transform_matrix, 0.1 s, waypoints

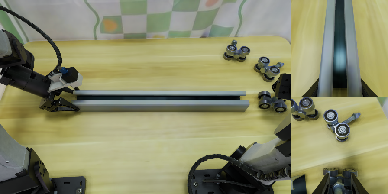R 239 -430 72, 59 -16 -79, -27 -96 -1, 36. L 252 177 26, -3 -71 -70, -100 4 1, 55. Camera -87 -3 554, 54 -4 -84, -5 -100 2
right matrix: 0.757 -0.269 0.595 0.239 -0.218 -0.963 -0.159 -0.430 0.616 -0.009 -0.788 0.072; gripper: 0.036
left matrix: -0.022 -0.999 -0.030 0.252 -0.703 0.036 -0.710 0.177 0.711 0.006 -0.703 0.026; gripper: 0.055

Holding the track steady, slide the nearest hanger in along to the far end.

right matrix: 0.890 -0.279 0.360 0.224 -0.261 -0.960 -0.101 -0.422 0.374 -0.004 -0.927 0.063; gripper: 0.037
left matrix: -0.022 -1.000 -0.022 0.251 -0.701 0.031 -0.712 0.177 0.713 0.000 -0.702 0.026; gripper: 0.013
